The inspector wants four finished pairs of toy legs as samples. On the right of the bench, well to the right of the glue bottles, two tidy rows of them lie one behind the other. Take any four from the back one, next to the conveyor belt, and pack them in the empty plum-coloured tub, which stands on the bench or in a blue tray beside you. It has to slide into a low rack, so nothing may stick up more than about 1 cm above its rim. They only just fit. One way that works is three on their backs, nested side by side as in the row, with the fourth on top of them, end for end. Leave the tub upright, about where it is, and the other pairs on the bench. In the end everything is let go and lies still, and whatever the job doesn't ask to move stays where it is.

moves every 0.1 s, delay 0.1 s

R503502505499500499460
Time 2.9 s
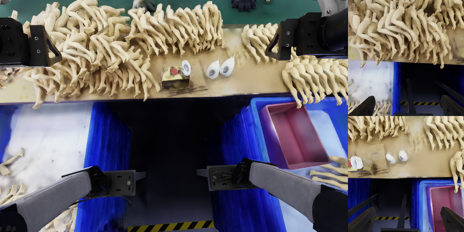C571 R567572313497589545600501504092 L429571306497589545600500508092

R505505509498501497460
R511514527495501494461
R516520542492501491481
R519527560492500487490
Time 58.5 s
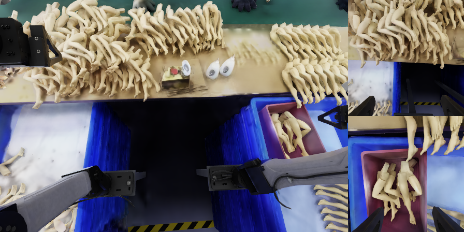C571 R632622290484594529599514509069 L429571306496589545600500508092

hold
hold
hold
hold
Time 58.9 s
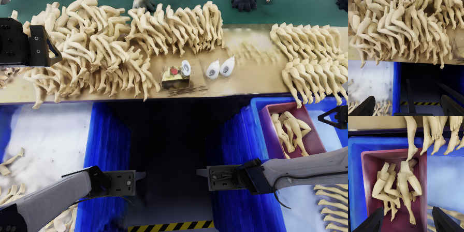C571 R632622290484594529599514509069 L429571306496589545600500508092

hold
hold
hold
hold
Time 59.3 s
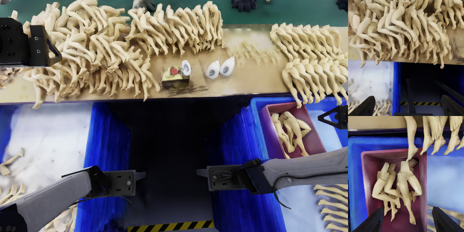C571 R632622290484594529599514509069 L429571306496589545600500508092

done
